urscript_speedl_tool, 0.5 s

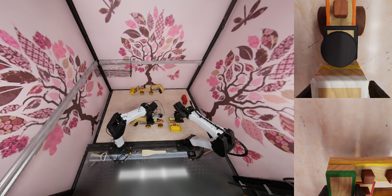R 289 753 365, -2 97 24, 1 24 -97, 31. L 52 771 353, 27 96 1, 3 0 -100, 65. Camera 871, 0 77 64, 100 0 0

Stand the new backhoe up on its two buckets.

speedl(in_tool([0.000, 0.000, 0.000, 0.00, 0.00, 0.00]), a=5) # right
rq_move(255) # right
speedl(in_tool([0.001, 0.000, 0.001, -0.01, -0.01, 0.00]), a=5) # left
rq_move(194) # left
